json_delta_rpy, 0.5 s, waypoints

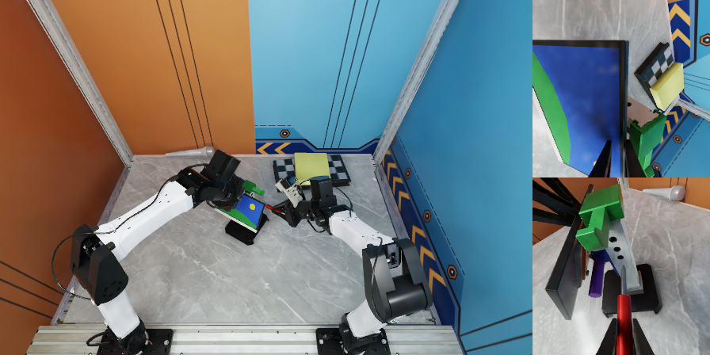R 355 -98 161, 35 80 -49, 81 -52 -27, 13. L 376 18 219, 50 -33 -80, 67 -43 60, 12. Camera -126 -66 896, 64 0 -77, 0 -100 0

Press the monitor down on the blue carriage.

{"right": {"position": {"x": 2.0, "y": 10.0, "z": -4.0}, "rotation": {"roll": 0.1, "pitch": 1.1, "yaw": 0.4}, "grip": 0.00}, "left": {"position": {"x": 0.0, "y": 0.0, "z": -4.0}, "rotation": {"roll": 0.3, "pitch": 0.3, "yaw": 0.0}}}
